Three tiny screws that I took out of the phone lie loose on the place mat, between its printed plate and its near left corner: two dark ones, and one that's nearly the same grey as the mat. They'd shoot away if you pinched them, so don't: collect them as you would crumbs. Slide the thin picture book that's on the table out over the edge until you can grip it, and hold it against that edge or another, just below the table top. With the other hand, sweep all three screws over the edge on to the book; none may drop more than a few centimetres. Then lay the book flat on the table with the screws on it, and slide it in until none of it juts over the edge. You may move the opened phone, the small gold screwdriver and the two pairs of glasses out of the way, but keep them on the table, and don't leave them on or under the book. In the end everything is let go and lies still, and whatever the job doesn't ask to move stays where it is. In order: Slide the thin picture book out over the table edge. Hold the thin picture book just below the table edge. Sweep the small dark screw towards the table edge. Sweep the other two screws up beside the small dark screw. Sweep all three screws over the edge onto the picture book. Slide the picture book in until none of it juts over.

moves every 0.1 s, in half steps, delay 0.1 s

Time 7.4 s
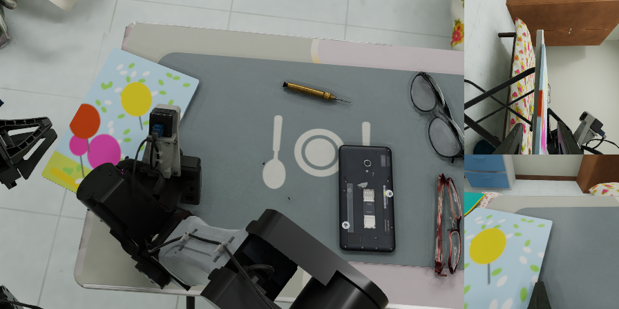C569 R480712339515543589599498485000 L435714345584505554504400503036

hold
hold
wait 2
R510490497 L513498504501506497500
R521480496 L525498510502512499500
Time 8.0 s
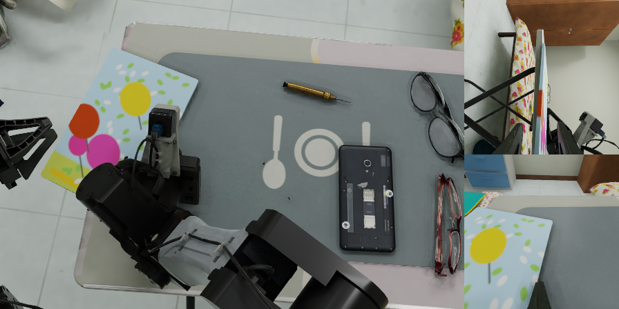C569 R479712339514543589599499485000 L435714345584505554504400504036

R528460493 L542498512502518499500
R536438491 L554498513501524497500
R554424479501506497514 L556498514498524496500
R566410471507512496508 L555498515498522496500
